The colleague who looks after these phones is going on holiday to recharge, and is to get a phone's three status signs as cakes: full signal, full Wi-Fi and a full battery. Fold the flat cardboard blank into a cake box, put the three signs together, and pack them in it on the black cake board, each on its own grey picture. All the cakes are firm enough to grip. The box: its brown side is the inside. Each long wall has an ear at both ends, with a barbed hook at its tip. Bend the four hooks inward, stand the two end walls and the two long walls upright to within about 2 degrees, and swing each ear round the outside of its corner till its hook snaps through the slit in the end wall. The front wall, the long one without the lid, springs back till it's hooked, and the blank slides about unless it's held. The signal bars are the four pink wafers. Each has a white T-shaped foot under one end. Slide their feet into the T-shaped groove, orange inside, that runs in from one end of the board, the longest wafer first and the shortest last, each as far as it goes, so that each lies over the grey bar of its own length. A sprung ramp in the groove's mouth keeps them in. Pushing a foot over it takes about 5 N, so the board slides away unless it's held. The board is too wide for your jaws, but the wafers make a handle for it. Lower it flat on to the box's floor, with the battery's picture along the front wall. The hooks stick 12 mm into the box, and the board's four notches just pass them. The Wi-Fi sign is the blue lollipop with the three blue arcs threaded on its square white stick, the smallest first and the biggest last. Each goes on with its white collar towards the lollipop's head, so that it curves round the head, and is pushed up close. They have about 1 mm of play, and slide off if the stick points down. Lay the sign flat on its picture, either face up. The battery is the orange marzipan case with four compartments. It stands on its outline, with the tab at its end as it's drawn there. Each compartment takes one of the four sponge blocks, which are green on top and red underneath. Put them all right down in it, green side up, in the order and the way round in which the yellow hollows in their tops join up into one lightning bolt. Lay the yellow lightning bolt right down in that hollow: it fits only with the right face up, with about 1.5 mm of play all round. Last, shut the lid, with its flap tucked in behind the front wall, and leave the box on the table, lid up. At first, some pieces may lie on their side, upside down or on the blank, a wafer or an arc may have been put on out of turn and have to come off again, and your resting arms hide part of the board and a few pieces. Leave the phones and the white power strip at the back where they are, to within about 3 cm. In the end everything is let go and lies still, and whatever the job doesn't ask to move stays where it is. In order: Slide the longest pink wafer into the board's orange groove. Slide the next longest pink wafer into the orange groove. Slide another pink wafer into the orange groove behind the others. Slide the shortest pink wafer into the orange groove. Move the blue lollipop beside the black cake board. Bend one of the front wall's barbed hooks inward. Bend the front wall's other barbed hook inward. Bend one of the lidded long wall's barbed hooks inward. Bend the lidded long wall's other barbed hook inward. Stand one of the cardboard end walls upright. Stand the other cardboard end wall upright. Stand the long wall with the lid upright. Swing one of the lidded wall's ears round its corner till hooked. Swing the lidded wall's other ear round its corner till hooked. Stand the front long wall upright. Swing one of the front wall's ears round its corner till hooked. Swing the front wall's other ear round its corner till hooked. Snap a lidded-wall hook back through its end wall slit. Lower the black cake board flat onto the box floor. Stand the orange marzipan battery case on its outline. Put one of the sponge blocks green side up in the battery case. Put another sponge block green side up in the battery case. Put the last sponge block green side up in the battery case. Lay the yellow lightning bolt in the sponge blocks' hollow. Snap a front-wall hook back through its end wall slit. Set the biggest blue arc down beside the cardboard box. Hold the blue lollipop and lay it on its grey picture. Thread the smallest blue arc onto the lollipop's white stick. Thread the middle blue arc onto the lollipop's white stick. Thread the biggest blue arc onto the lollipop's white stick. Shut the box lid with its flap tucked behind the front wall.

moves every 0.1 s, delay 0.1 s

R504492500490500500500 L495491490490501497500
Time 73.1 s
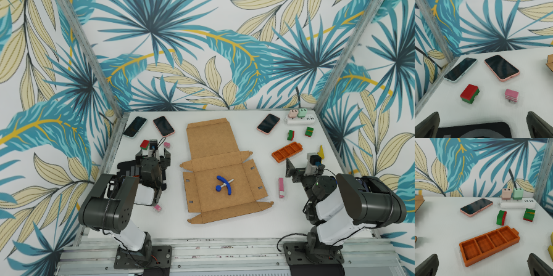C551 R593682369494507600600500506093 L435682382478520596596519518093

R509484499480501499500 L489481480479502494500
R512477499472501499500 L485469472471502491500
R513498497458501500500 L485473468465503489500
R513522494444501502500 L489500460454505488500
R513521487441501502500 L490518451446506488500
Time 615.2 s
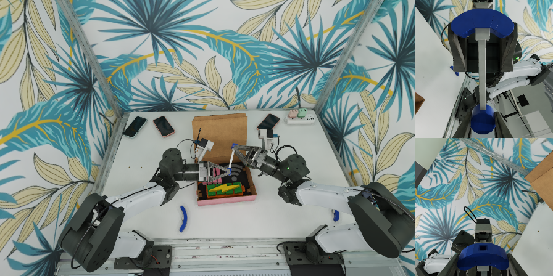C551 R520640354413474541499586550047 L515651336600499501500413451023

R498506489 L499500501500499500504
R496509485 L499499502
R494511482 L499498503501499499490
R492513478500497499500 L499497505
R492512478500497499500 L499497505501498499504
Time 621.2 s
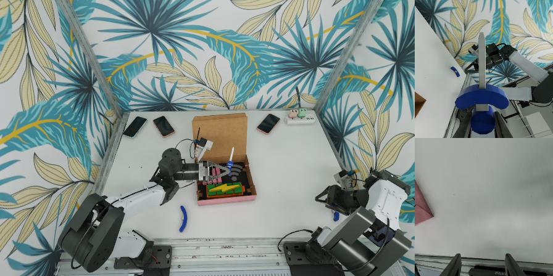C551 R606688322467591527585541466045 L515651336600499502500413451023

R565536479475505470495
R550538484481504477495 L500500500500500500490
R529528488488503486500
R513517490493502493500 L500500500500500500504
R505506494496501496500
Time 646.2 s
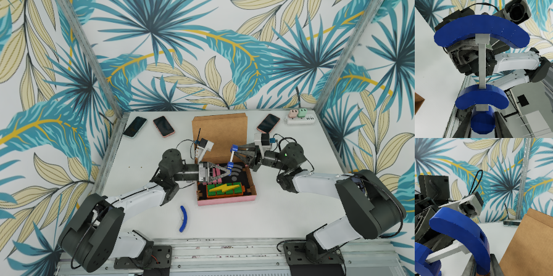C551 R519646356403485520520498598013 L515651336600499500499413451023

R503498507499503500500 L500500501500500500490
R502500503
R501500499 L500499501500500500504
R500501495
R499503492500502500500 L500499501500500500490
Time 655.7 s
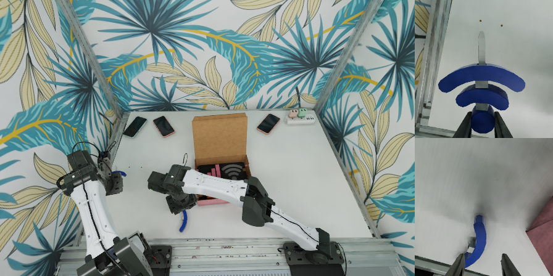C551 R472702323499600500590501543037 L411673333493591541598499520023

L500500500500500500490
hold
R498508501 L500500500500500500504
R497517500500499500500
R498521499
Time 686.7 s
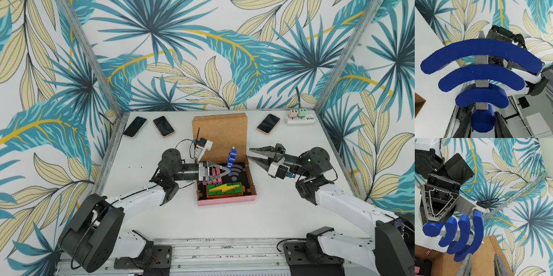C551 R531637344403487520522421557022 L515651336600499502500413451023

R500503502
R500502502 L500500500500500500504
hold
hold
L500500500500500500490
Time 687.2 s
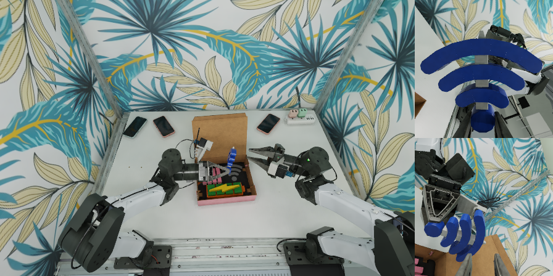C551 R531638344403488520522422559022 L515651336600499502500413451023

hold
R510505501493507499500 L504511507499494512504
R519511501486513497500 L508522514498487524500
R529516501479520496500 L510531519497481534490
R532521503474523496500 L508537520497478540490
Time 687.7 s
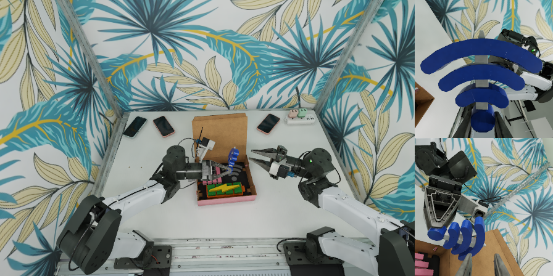C551 R534638344404490526525425562022 L517653339599510508513413453023

R538532507466528494500 L504549522495476544504
R542542509459531493500 L500556523493475547500
R549548508453535493500 L497560524493474548500
R554547506451537493500 L494558524493474548500
R557546503450539492500 L490551522495475545500
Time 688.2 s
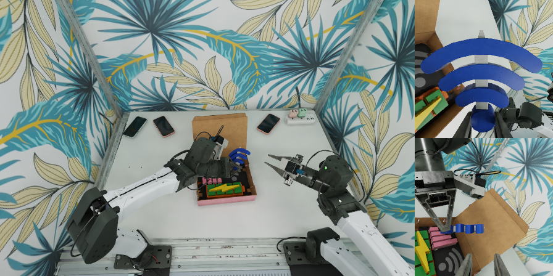C551 R549645344419511558545449573022 L525666347578555529562429467023

R559549499449540492500 L488544521495476542500
R560548494450539492500 L485538518496477538500
R561548492450540492500 L485534515496478536500
R561546490451539492500 L483531512496480533500
R559543487452538491500 L483528510496481531500
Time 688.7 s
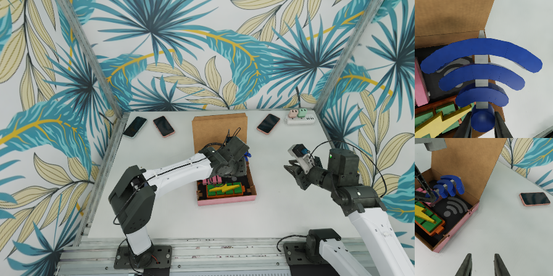C551 R568657347452553570575483564022 L528679354542582538591460486023

R553535486459534492500 L482525508497482530500
R547527486465530492500 L482523506497483529500
R531515487478520494500 L481528502498487524500
R517504490489511496500 L479533499498489520500
R507496494498505497500 L477526496498492515500
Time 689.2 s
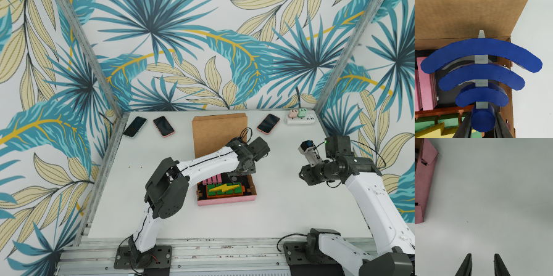C551 R588674345484590541595503530022 L530689359509591540599488505023

R503493498 L482515497499495511500
R502492501 L486505498500496508500
R502491502 L487501498501497507500
R501492502 L488502498500497507490
R500495502 L488502497500498506490
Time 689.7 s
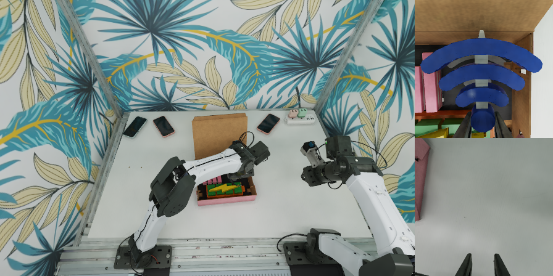C551 R589673343488591540596502526022 L528693359502592539599494509023

L490502498500499505504
L493502498500499504500
L495502498500499503490
L497502498
L499502499499500501504
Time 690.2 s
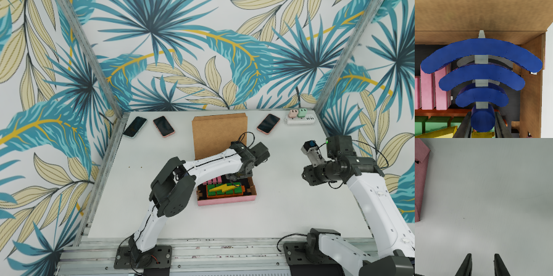C551 R589672344488590541597501526022 L525693358497592539599499510023

hold
L500501500500500500490
hold
L501499501500500499504
L501499501
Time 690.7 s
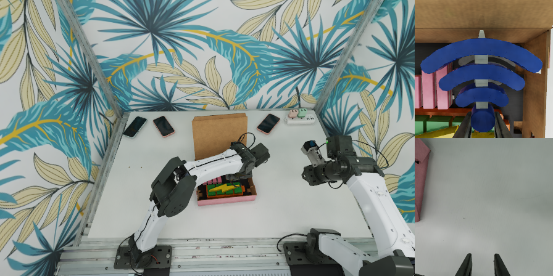C551 R589672344488590541597501526022 L524694358496592539599500511023

L502503501498501499490
L503508501496502498490
L503514501495502498504
L504520500494502498500
L502524501493502498490
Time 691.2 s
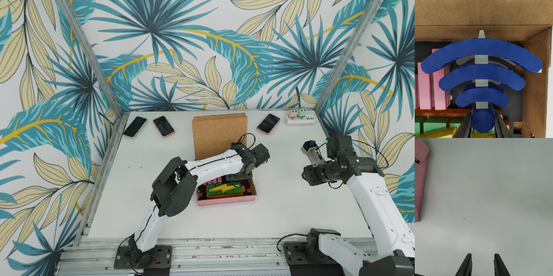C551 R589672344488590541597501526022 L525695358496592538599500510023

L501526501493502499490
L500525500493502499504
L500524498493502499500
L500522498493502499500
L499520498493502499490
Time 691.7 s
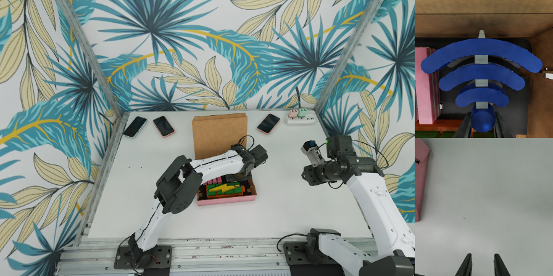C551 R589672344488590541597501526022 L526702359497594533599500510023

L500516498494502499490
L501513498495502499504
L502510498495502499500
L502509498495502499500
L502506499496502499490
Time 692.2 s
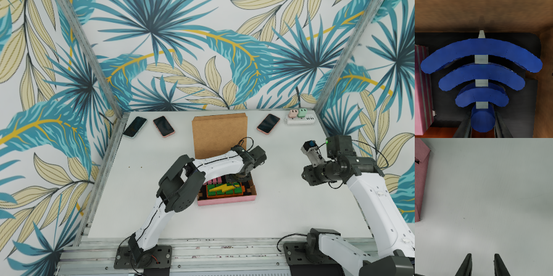C551 R589672344488590541597501526022 L526707359497595530599500510023

L502503499497501498490
L502501500497501498504
L501501500497501498500
L501500500498501498490
hold
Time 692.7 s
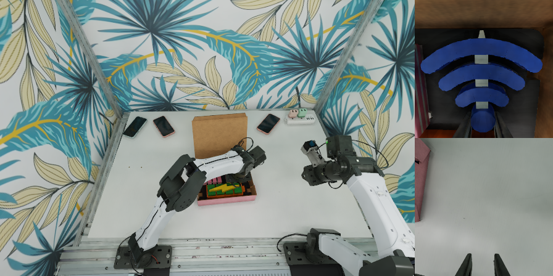C551 R589672344488590541597501526022 L526708358498596527600499510023

L501501499499501500504
hold
L501500500500500500490
hold
L500501500500500500504
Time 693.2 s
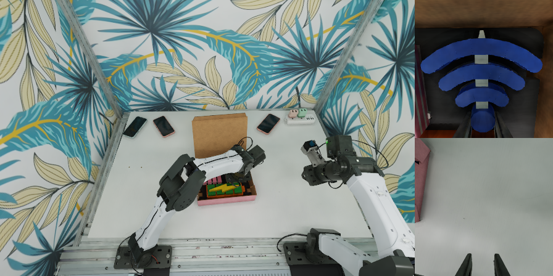C551 R589672344488590541597501526022 L526708358499596526600499509023

L500501500500500500514
L500501500500500500509
L500501500500500500505
hold
hold
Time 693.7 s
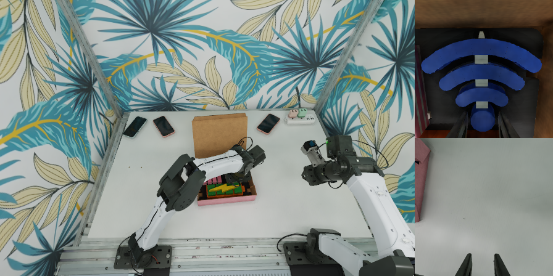C551 R589672344488590541597501526022 L526708358499596526600499509033

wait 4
L499493499
L499486499
L500472496
L500461492
L498452488
L495446486
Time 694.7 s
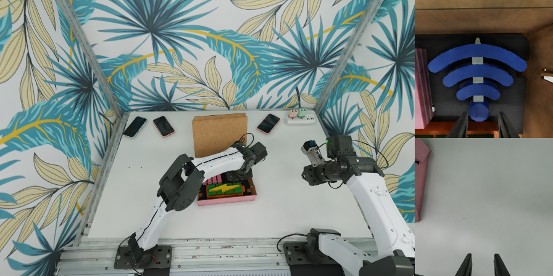C551 R589672344488590541597501526022 L527702359499596526600499509033

L495455486
L495465488
L494476491
L495482493
L497483495
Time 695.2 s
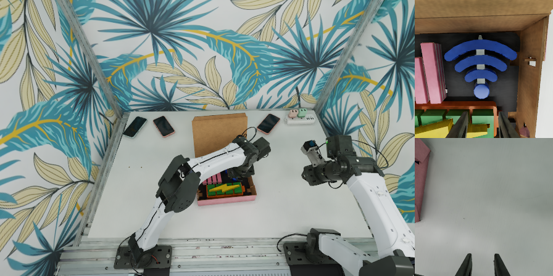C551 R589672344488590541597501526022 L527694357498597525600501508033

L498483496502498498500
L499483497502499498500
L500486498
L500493499
hold
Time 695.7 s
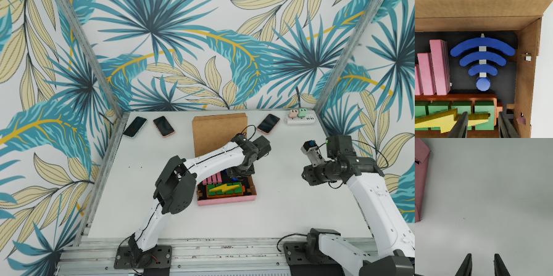C551 R589672344488590541597501526022 L526690356499597526600499509033

L499503501
L499503501
L500503501
L500503501
L500503501
L500503501
L500503501
L500503501
L500503500
R474504495501489500500 L494497505502503498500
R449508491502478499500 L488491509504506496500
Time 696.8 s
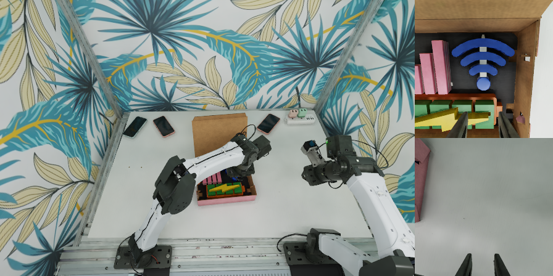C551 R588672344488590541596501528022 L526689356499596527600499509033

R431512486503470499493 L480481514507511492495
R431515484504471498493 L477467521511515488495
R434515487505474497494 L474454529514520483493
R435515490506475497500 L475450531516525480500
R434514493506475497495 L471447533518530478493
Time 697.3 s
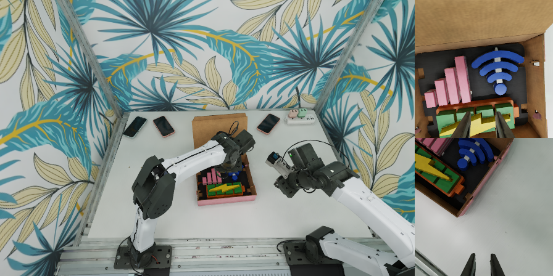C551 R558676336469589534572499569014 L515683360509594534600492496025

R434514495507475498500 L470444534521535477495
R432513495507474498500 L468439536523539476493
R429509496508473500500 L470435535525542475495
R426504498510471501500 L471434532526545474492
R424501499510470502500 L473435527526547475494
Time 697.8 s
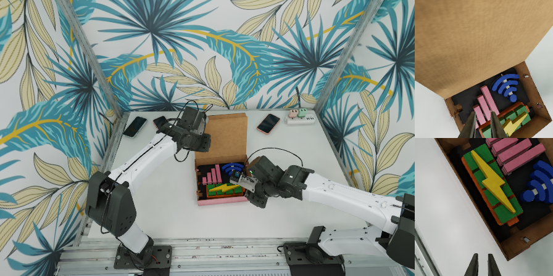C551 R530684329462590521538495592009 L493663376542578545589473464015

R426501498510470503491 L478436522526546475495
R430503496509470502491 L483435518526544476500
R451514497507478502500 L490450509521540479500
R470524499505485502500 L492462503516535481500
R488535501503493502500 L494469498513530483500
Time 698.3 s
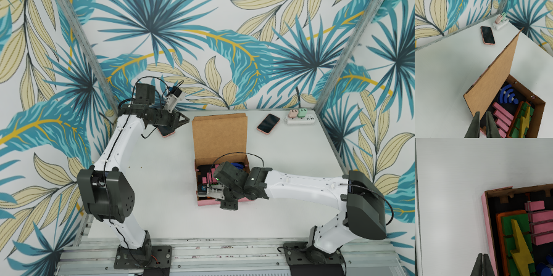C551 R504688326455588513504487599000 L477642390575554539560471426007

R496543501502496501500 L493471497511525484500
R499533501 L494474495509521486500
R498518502 L494477495508518487500
R496503503 L495483495506516487493
R498501502 L495488496505514487493
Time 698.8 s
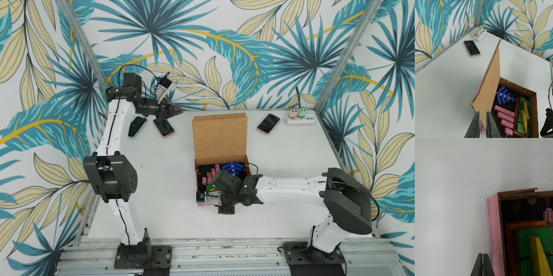C551 R502699326454588513499485599000 L472633393587542526539475411003

R501503500 L498504498500510490500
R503504500 L500516499496507492500
R504505499 L503529501492505494500
R504504499 L504537505491504494500
R502503500 L505545508490503495500
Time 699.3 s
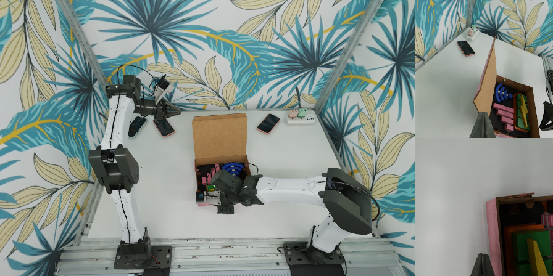C551 R501699326453587513499484599000 L471636394590539520531474409000

R501501501 L505549510490503496500
L505548511491502497500
L505548511492502498500
L506549510492502499500
L506549511492501499500
